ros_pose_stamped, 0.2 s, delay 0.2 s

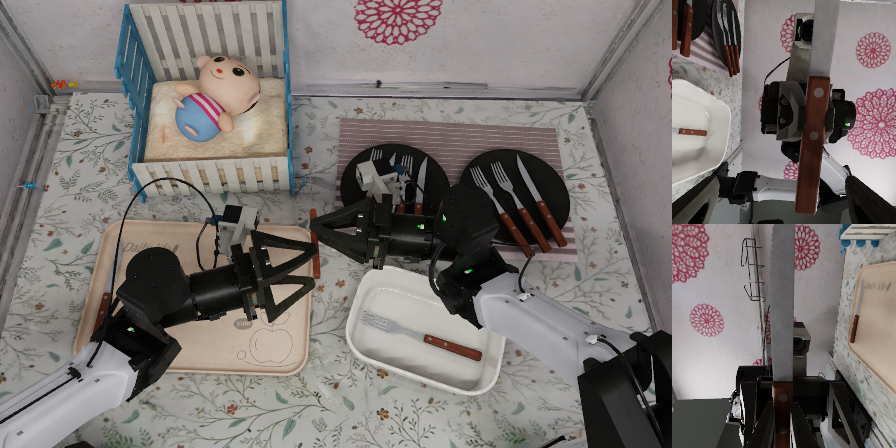R 310 2 249, 11 99 -2, -2 -1 -100, 13. L 258 21 233, 29 -95 -6, 8 -4 100, 91. Camera 5 0 858, 45 -3 -89, -1 -100 3
right_pose: {position: {x: 0.3096, y: 0.0016, z: 0.2492}, orientation: {x: -0.711, y: 0.048, z: -0.033, w: 0.701}}
right_gripper: {position: 0.0126}
left_pose: {position: {x: 0.2581, y: 0.0211, z: 0.2327}, orientation: {x: 0.717, y: 0.131, z: 0.081, w: 0.680}}
left_gripper: {position: 0.0914}

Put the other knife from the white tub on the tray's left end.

right_pose: {position: {x: 0.3122, y: 0.0009, z: 0.2510}, orientation: {x: -0.708, y: 0.050, z: -0.043, w: 0.703}}
right_gripper: {position: 0.0000}
left_pose: {position: {x: 0.2649, y: 0.0149, z: 0.2505}, orientation: {x: 0.702, y: 0.119, z: 0.106, w: 0.694}}
left_gripper: {position: 0.0915}
